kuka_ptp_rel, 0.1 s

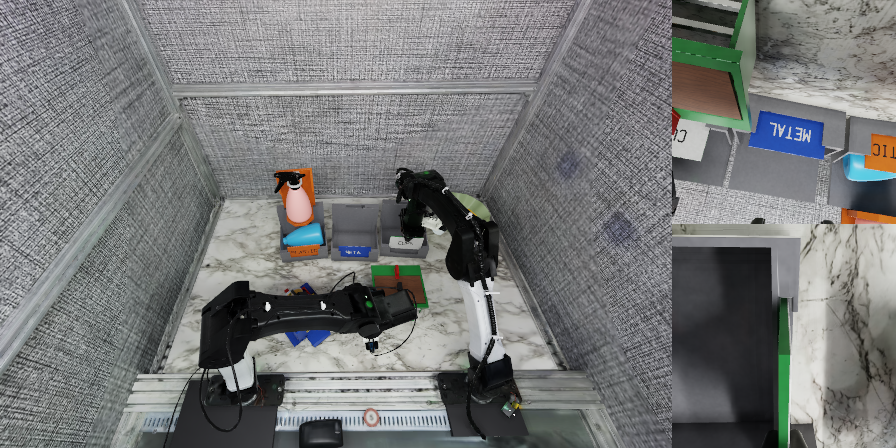R joints 16 135 130 -86 0 110, 434 -181 108, -2 0 -100, -100 9 2, 4. L joints -75 97 73 -50 -43 102, 201 -9 155, 71 -2 -70, -10 99 -13, 25. Camera -156 56 856, 66 1 -75, -1 -100 -2

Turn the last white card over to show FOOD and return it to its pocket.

R: PTP_REL {A1 0.18, A2 -0.20, A3 1.30, A4 -1.08, A5 0.03, A6 0.17}
R: GRIP(0.0)
L: PTP_REL {A1 1.92, A2 -1.04, A3 -1.44, A4 4.18, A5 3.07, A6 0.97}
L: GRIP(25.0)
